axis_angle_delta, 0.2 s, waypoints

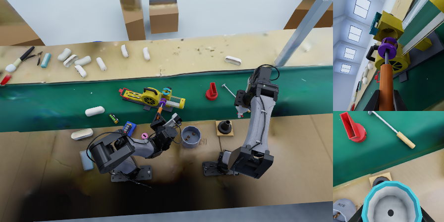R 236 -321 233, 35 -14 -93, -35 -94 1, 56. L 264 76 106, 98 7 -21, -15 -45 -88, 18. Camera -193 49 982, 48 -1 -88, -6 -100 -2

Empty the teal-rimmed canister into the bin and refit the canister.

right rotation: -0.53 -0.52 0.67 0.1; gripper: 1.4
left position: 0.0 -0.1 0.0; rotation: 0.24 0.73 -0.64 0.1; gripper: 0.0
